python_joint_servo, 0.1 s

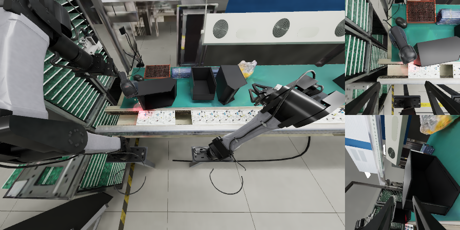R joints -63 108 45 60 -82 73, 318 -475 168, 95 32 1, 8 -21 -98, 41. L joints 12 76 98 -84 7 10, 274 270 300, 47 -1 -88, 0 -100 1, 92. Camera -99 -27 565, 52 1 -85, 0 -100 -2
right.servo_j([-1.095, 1.881, 0.784, 1.046, -1.427, 1.280])
right.gripper.move(0.041)
left.servo_j([0.215, 1.322, 1.709, -1.466, 0.126, 0.177])
left.gripper.move(0.092)

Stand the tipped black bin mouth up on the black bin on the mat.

right.servo_j([-1.076, 1.942, 0.826, 0.979, -1.442, 1.376])
right.gripper.move(0.040)
